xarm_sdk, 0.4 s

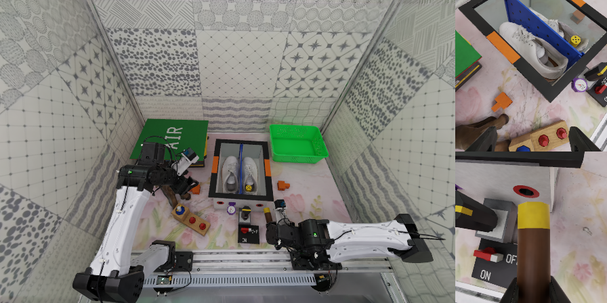R 104 -117 117, 52 25 -82, 14 -97 -20, 26. L 232 206 281, 41 -52 -74, -75 -66 5, 67. Camera -132 80 886, 63 -2 -77, -1 -100 2
right.set_servo_cartesian([104.3, -116.5, 117.0, -166.2, -32.6, 1.0])
right.set_gripper_position(242)
left.set_servo_cartesian([231.7, 205.6, 281.4, 176.4, -41.8, -46.5])
left.set_gripper_position(629)

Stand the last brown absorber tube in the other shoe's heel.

right.set_servo_cartesian([95.8, -93.5, 164.9, -152.4, -38.4, 12.8])
right.set_gripper_position(0)
left.set_servo_cartesian([218.0, 148.9, 277.4, 175.5, -48.7, -69.9])
left.set_gripper_position(635)
